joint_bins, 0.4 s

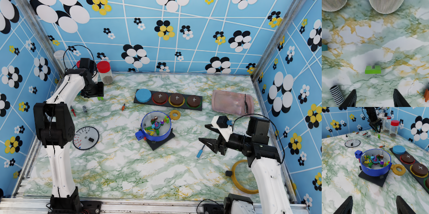R joints -10 56 41 -34 -64 -47, 248 -196 214, 44 83 -34, 88 -47 0, 58. L joints -1 129 113 -53 0 -6, 525 302 80, 35 1 -94, 9 -100 3, 49. Camera -93 -31 884, 56 1 -83, 2 -100 1

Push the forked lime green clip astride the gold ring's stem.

128 128 128 129 127 129 158 128 129 129 127 129 129 138
